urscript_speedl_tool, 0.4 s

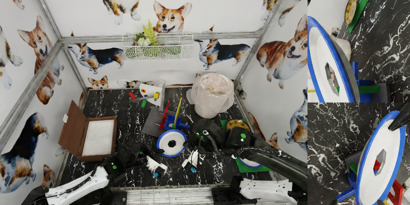R 141 652 288, -44 84 31, -75 -54 38, 35. L 26 718 292, 84 38 39, -18 87 -46, 4. Camera 894, -1 77 63, 100 1 0

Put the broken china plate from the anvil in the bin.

speedl(in_tool([0.000, -0.002, 0.028, 0.00, 0.00, 0.00]), a=5) # right
rq_move(157) # right
speedl(in_tool([0.000, 0.001, 0.000, -0.01, 0.00, -0.01]), a=5) # left
rq_move(255) # left
